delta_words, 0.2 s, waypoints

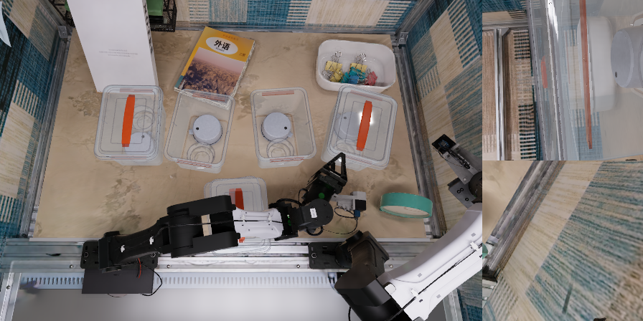R 495 596 150, 44 82 36, 63 -57 53, 40. L 265 749 229, 51 6 86, -7 100 -3, 62. Camera 877, 2 96 30, 100 -3 0

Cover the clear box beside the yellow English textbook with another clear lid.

R right 0 tipaway 0 close 1 L left 2 up 32 near 11 tipright 3 open 1
